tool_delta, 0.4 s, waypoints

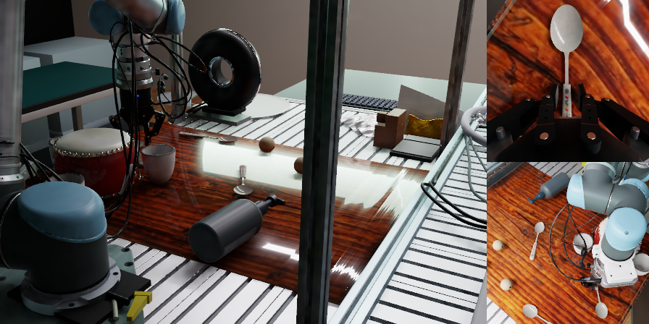R -259 485 1329, 0 100 0, 96 0 29, 31. Camera 507, 0 37 93, 100 0 0

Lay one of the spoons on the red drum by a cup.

R498499507500500500499
